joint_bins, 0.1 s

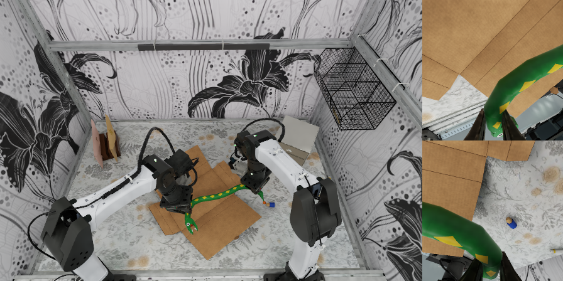R joints 22 105 90 -84 4 -25, 284 -203 133, -11 -12 -99, 74 -67 0, 19. L joints -40 96 80 -66 24 -36, 206 43 137, -16 -34 -93, -7 -93 36, 20. Camera -117 -38 910, 63 0 -78, -1 -100 0

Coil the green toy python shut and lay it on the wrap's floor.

130 129 129 127 126 137 0 130 125 125 130 128 123 0
